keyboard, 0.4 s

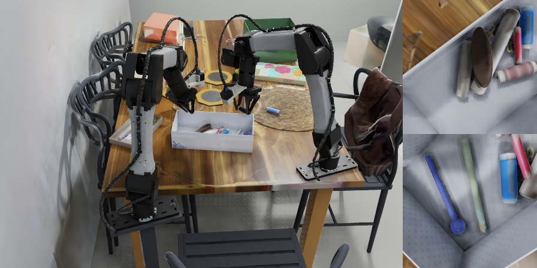R 145 764 1182, -6 98 -21, -68 12 72, 53. L -49 750 1156, 31 94 16, 74 -13 -66, 20. Camera 873, 0 60 80, 100 1 0

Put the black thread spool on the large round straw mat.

R> d41 f1 w24 e11 x4 L> d31 f10 w5 k5 q3 j5 z22
